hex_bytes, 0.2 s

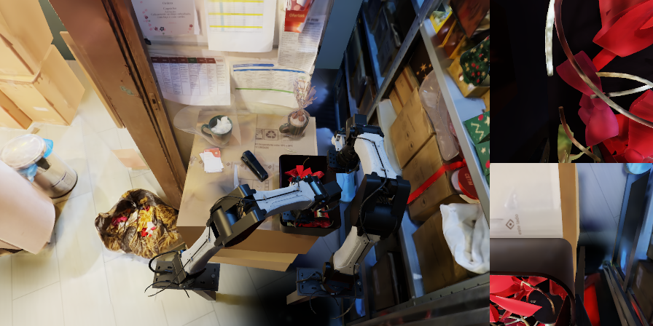R 317 885 470, -13 99 7, 99 13 -6, 3. L 163 936 314, -13 99 8, 99 13 -5, 40. Camera 979, 0 87 49, 100 -1 0

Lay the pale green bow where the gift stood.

800800800800800800FFF7FC80580A800800800A53
